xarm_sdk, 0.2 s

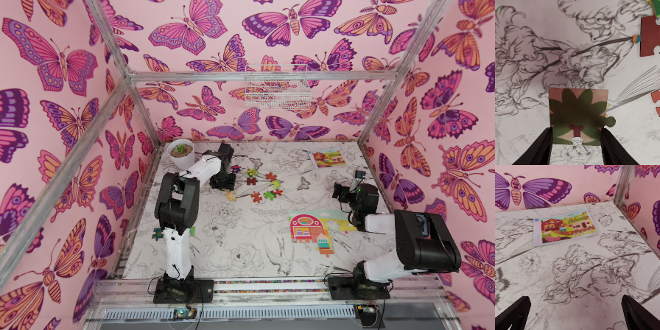R 379 -357 94, 90 -13 -42, -16 -99 -3, 92. L 397 175 65, 16 -7 -98, -17 -99 4, 49. Camera -137 90 879, 63 -1 -77, -2 -100 0
right.set_servo_cartesian([379.1, -356.7, 94.2, -176.4, -65.2, -12.3])
right.set_gripper_position(850)
left.set_servo_cartesian([397.4, 175.1, 64.7, 177.6, -10.0, -9.2])
left.set_gripper_position(448)

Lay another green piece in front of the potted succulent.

right.set_servo_cartesian([379.1, -356.6, 94.2, -176.3, -65.2, -12.3])
left.set_servo_cartesian([395.3, 216.7, 84.4, 178.0, -12.0, -8.4])
left.set_gripper_position(411)
